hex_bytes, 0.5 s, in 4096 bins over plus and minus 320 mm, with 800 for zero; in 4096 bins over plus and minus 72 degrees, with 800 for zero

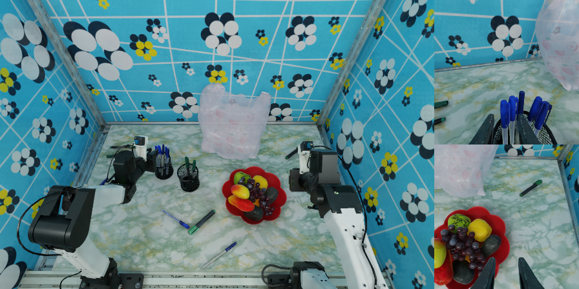R 259 644 398, 0 72 70, 100 0 0, 25. L -269 743 573, 27 29 92, 96 -4 -27, 25. Camera 885, -1 77 63, 100 1 0

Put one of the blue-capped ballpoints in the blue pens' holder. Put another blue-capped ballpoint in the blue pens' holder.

800800800800800800BA47868846377EE6D296DB88
